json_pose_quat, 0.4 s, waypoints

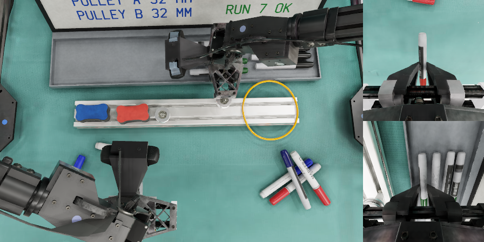R 119 -83 25, 12 1 -99, 99 3 12, 13. L -187 89 82, 1 2 -100, -2 -100 -2, 12. Camera -130 1 681, 20 0 -98, 0 -100 -1
{"right": {"position": [0.119, -0.083, 0.025], "rotation": [0.038, 0.694, 0.717, 0.045], "gripper": 0.013}, "left": {"position": [-0.187, 0.089, 0.082], "rotation": [0.009, -1.000, 0.011, -0.007], "gripper": 0.012}}

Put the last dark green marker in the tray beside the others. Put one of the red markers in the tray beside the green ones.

{"right": {"position": [0.122, -0.084, 0.028], "rotation": [0.036, 0.697, 0.714, 0.048], "gripper": 0.028}, "left": {"position": [-0.175, 0.089, 0.088], "rotation": [0.005, -0.974, -0.228, -0.006], "gripper": 0.000}}
